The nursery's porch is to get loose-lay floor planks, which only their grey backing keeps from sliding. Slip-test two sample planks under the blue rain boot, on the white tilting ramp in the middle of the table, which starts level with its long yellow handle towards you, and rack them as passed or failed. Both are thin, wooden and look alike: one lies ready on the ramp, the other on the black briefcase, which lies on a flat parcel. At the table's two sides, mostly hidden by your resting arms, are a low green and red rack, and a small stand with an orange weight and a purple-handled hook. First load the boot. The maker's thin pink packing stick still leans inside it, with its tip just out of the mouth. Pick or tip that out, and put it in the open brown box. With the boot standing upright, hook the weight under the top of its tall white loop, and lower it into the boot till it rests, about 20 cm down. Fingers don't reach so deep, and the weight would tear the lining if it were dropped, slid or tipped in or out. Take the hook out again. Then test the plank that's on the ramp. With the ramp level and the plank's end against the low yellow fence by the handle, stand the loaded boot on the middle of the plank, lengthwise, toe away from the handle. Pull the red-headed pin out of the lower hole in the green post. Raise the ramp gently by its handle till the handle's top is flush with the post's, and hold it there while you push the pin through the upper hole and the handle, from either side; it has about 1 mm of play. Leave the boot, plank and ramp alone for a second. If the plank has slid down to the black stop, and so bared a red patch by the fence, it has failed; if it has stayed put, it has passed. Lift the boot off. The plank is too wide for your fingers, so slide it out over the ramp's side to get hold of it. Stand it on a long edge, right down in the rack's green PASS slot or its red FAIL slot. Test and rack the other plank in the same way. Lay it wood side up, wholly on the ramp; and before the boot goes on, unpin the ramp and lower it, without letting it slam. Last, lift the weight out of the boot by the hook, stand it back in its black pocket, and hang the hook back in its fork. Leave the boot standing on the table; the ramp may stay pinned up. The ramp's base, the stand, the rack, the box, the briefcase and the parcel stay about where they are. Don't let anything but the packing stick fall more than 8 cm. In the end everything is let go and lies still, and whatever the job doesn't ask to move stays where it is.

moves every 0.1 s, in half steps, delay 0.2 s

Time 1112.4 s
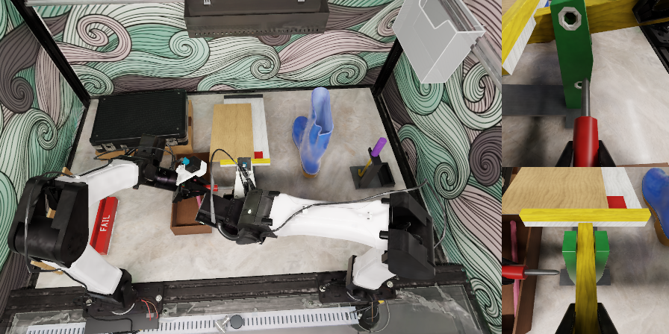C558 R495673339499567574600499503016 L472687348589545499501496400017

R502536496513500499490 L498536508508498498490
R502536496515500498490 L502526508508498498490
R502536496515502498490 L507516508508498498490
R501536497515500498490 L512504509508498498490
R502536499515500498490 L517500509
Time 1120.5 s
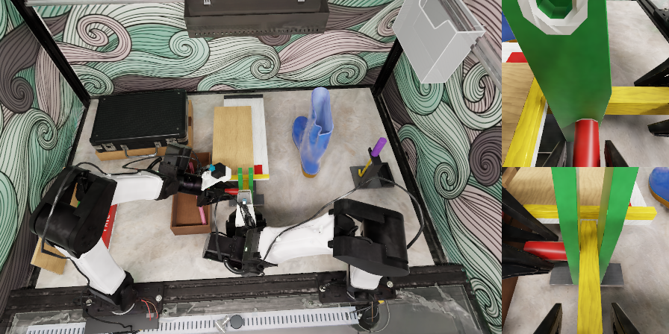C558 R494695338498550587600497504041 L487694350589545502503499400032

R503498501504502502500
L498504501
L497504502
L497504502
L497504502
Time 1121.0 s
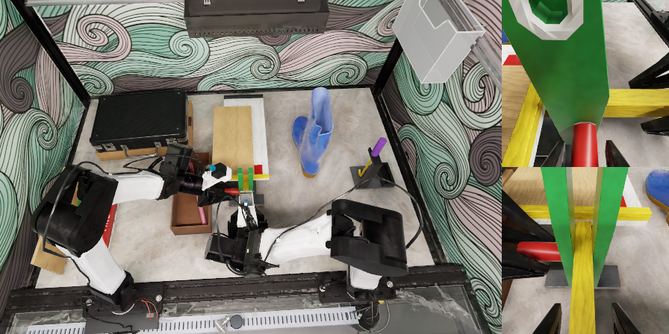C558 R495695338498548588600497503041 L487694350590544501502499400033

L498504501
R499486482 L479494500
R501474465 L458484499
R504452450 L437470499500500504500
R507432443 L423456502502500508500
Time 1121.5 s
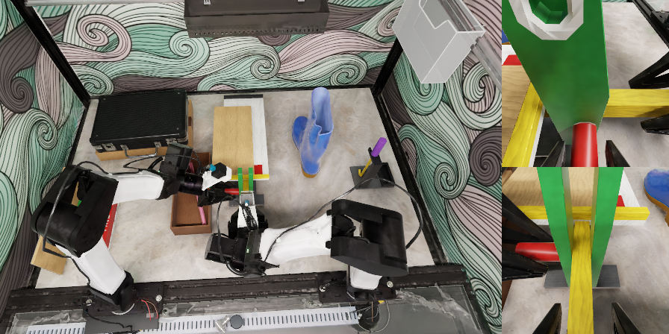C558 R496695337499548588600497503041 L486694350590544501502498400033

R526414469498498504509 L437446503502504512500
R545406495497496502509 L455450498501506518500
R554412513495494498505 L464458497502506520500
R562426520494490494508 L463466496500504528500
R565444521493484488508 L462468498495504532500
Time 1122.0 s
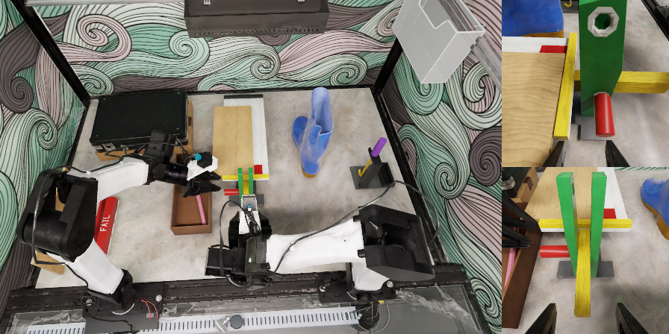C558 R497682331494548588600503505049 L477688355587550503504499400033

R564454516492482486505 L463468503495502535500
R563458522494480490509 L460474511494502538505
R560462526495480491509 L458490515489502541505
R557470528496482493505 L457500517484500541500
R550474531498482497509 L460512527485500538509
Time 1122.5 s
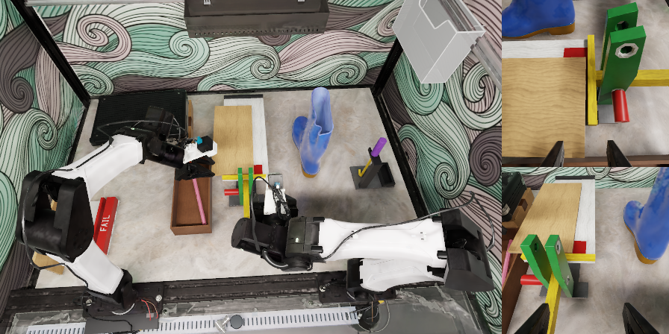C558 R513668337492547588600502508065 L472678363576565505503505400037

R546480536500484500509 L462518535486500536509
R545484539501484502505 L466520542485502531505
R542480541507486505509 L469522543486502528509
R538478543511486507509 L471522542487502526509
R535478542516486507505 L475520537488502523505
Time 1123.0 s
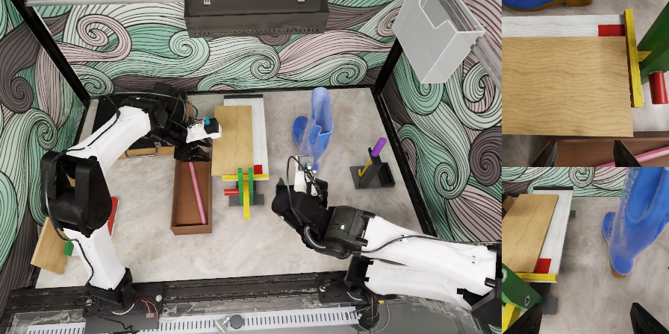C558 R528664345494547588600501506075 L469678375563577505503504400048

R537468541522486506508 L476518534488502523508
R534460536527484503508 L476518527489502520507
R529452532531484501500 L475516521488502519500
R508456523526482501500 L478514501487502514500
R501456518525482500500 L479522500486502512505
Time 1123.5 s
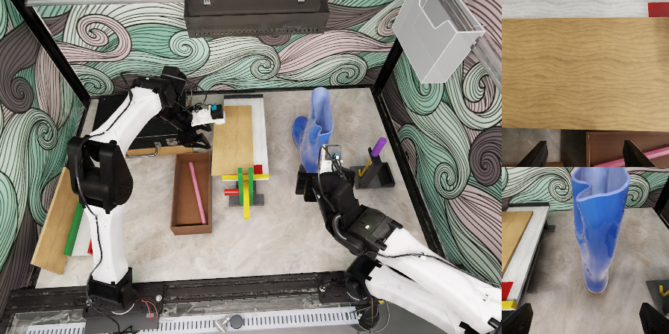C558 R543663354499539592600501501089 L468680389554584505503504400061

R499458514525484500500 L478528498486502512505
R503462510525486500500 L481530506488502511500
R500462509522486499500 L481528499488502511500
R490464506517486502500 L482526489489502509500
R481466504515486503500 L483522482490502506500
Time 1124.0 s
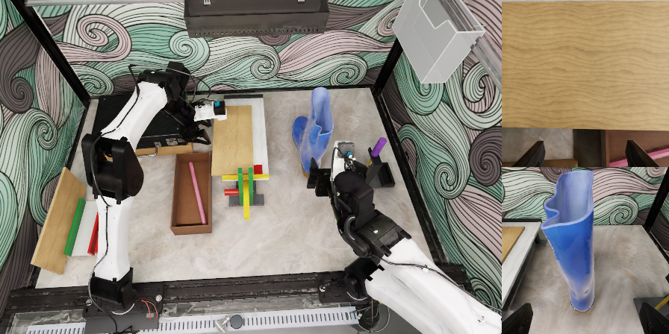C558 R549660357500529596600498501089 L467684395549587504503503400065

R479472503512486505500 L485524478491502505500
R480476502509486504500 L485528478490502503500
R482478501509488504500 L485530478490502503500
R482478501509488504500 L487522485495502503500
R487478501509490504500 L487516485
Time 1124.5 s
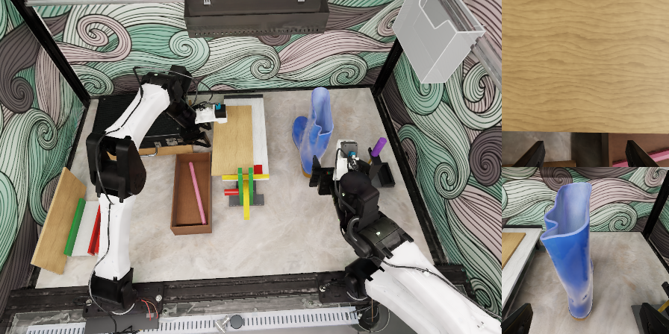C558 R550658357498526597600498503089 L467688395547588502503500400065

R490484499506492503500 L488510484495502503500
R496492500 L488502484
L488500484
L488500484494502501500
L487500482494502501500
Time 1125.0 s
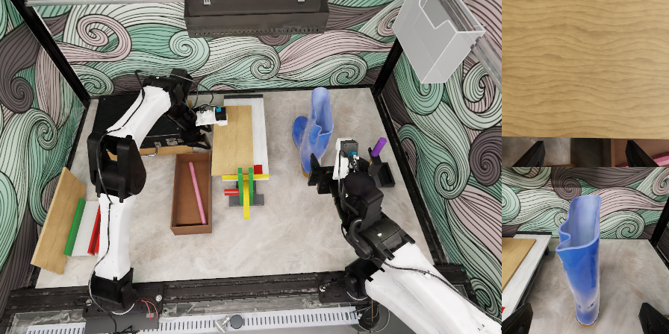C558 R548654357493522597600500507089 L467690395547588502503500400065

L488500484494502501500
L491498484
L496494489
L501492493
L501488497
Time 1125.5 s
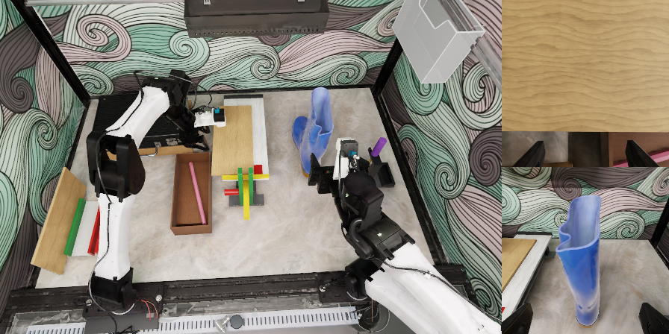C558 R548654357493522597600500508089 L465692394546589499502498400065

L502488499
L503488501
L504488502
L502492503
L502498503
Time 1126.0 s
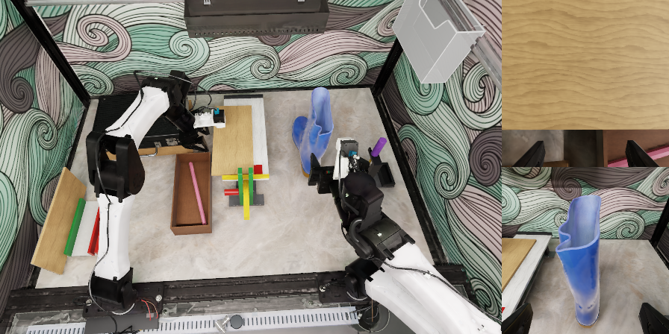C558 R548654357493522597600500508089 L465691393546589499502498400065

hold
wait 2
R498510517 L513498499
R498520533 L524498498
R496524553 L533496497
R490518563 L537496497
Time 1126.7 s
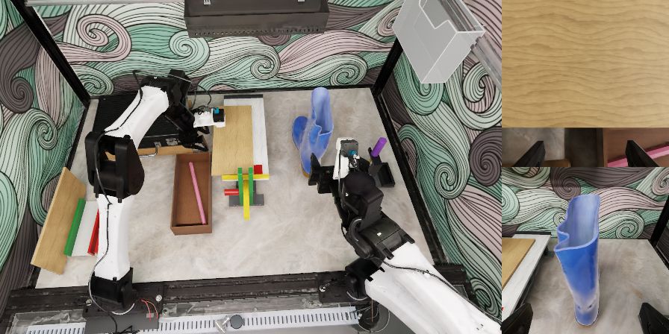C558 R549657359494523597600499506089 L465690393546589499502498400065

R486496565509494504500 L539494496
R485480566515494506500 L537494497
R484466564515494506500 L533496497
R483454567517494506500 L533498497
R483442567519494505500 L532504496
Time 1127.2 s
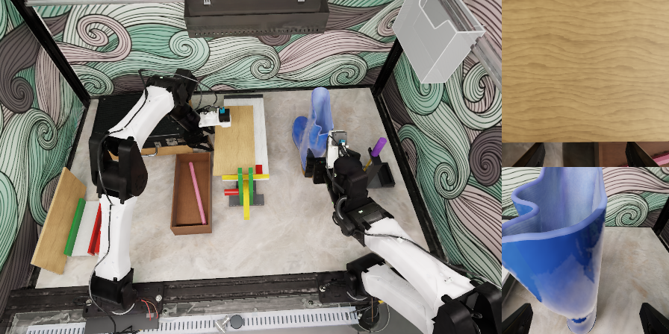C558 R548668371496532595600497505089 L470688393547588500502499400065

R485440566519496505500 L532508496
R487446546518496504500 L528512496
R489452529516496505500 L526516497
R492456514515498503500 L524518498
R493460511513498502500 L523518501
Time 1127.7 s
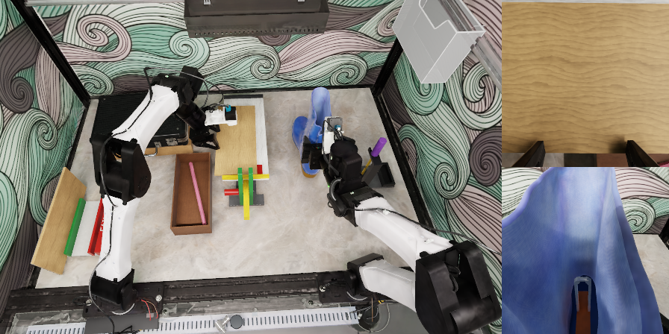C558 R547666380494529596600498507089 L475686392547588500501500400065

R494464510511498503460 L519520501
R494466510510498501460 L512526500495498503500
R496470509508498502460 L509530500493498504500
R499476507507502501460 L506530499493498504500
R501476506508502502460 L506530499493498504500
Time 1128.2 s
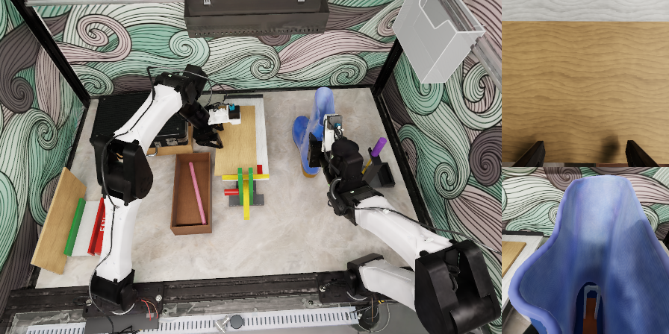C558 R546664381492527596600499509051 L477685392548588502501501400065

R501476506508502502460 L506534499493498504500
R501476506508502502490 L504530500495498503500
R501478506508502502490 L503522501
R501478506508502502490 L503516501
R502478503508502502490 L500516500
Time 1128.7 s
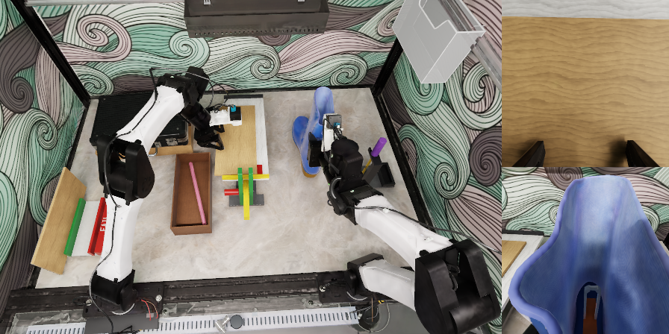C558 R546664381492527596600498509051 L477687392547588500502499400065

R502478503508502502490 L500516500
R502480503508502502490 L499514498
R502480503506502503490 L498514497
R502480503506502503490 L498514497
R502458503508502502490 L499514498
R502436503511502503490 L498514497
R502416503513502502490 L499514498
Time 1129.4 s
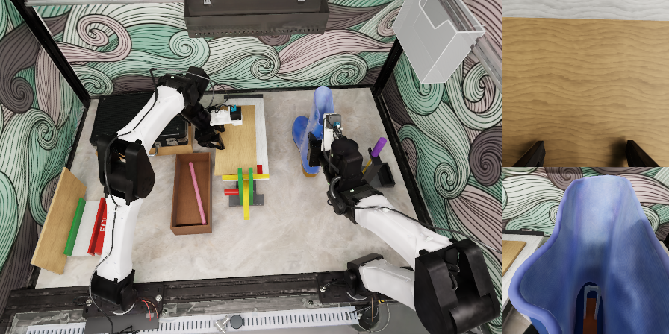C558 R546664381492527596600498509051 L478687392547588501502500400065

R501404502516502505490 L499514498
R502396499519500505490 L498514497
R501396497522500506490 L498514497
R501396497525500507490 L498514497
R498400497527498508490 L498514497
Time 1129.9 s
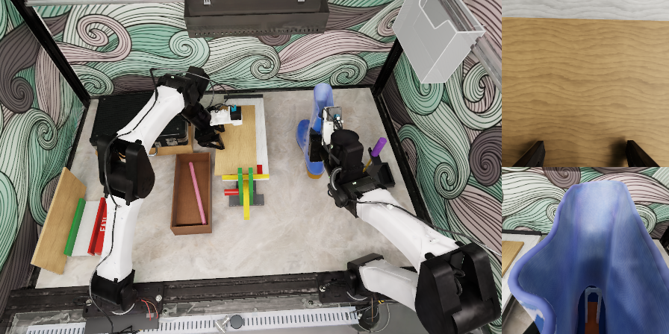C558 R546659382494532595600497508051 L478687392547588501502500400065

R501406497525498507490 L498514497
R498406497525498507490 L498514497
R496404498525498507490 L498514497
R496402498527498508490 L499514498
R500402496527498508490 L499514498
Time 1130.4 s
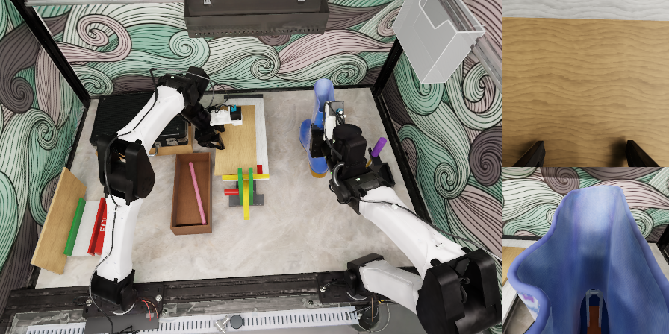C558 R546655382494531595600497507051 L478687392547588501502500400065

R500408496527498508490 L498514497
R500414496527498508490 L498514497
R498418497527498508490 L498514497
R498420497526498506490 L498514497
R498420497526498506490 L498514497
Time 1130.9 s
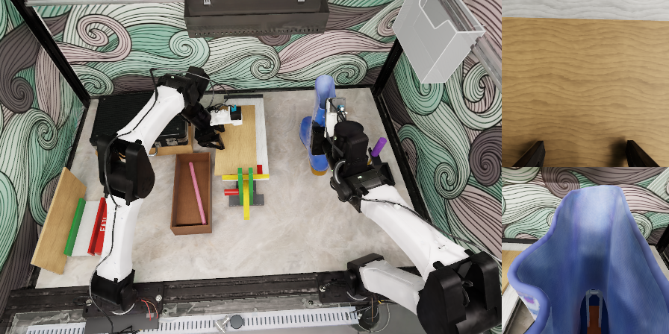C558 R546653382494531595600497507050 L478687392547588501502500400065

R498420497526498506490 L498514497
R499424498525498507490 L498514497
R500436500522498506490 L498514497
R497458502516498505490 L499514498
R495478503511498503490 L498514497
R494490506505498502490 L498514497
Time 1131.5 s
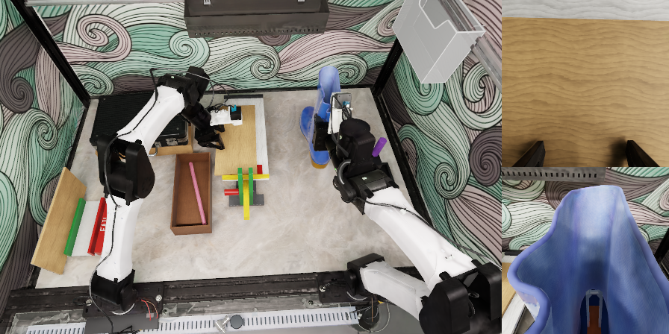C558 R547644381493522597600498507050 L478687392547588501502500400065

R498492504 L498514497
R496492505 L498514497
R496492505 L499500498
R496492505 L499488498
R498492504 L500474500
R498490504505500502490 L499462498
R498492504505500502490 L497464495
R498490504505500502490 L494468490
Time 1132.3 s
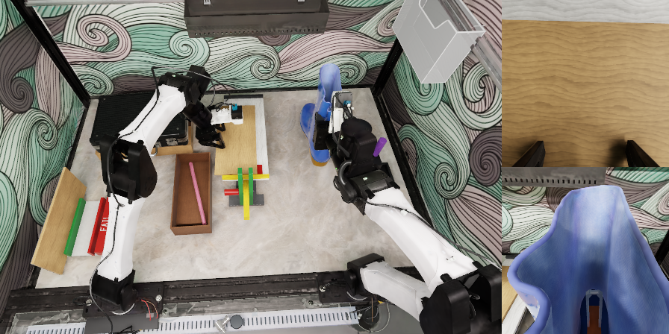C558 R547644381493522597600498507050 L478686393547588501502499400065

R498490504505500502490 L493478488
R498490504506500503490 L495482491
R498488504506500503490 L483482494
R499486503506500503490 L472482495
R499486503506500503490 L461484497
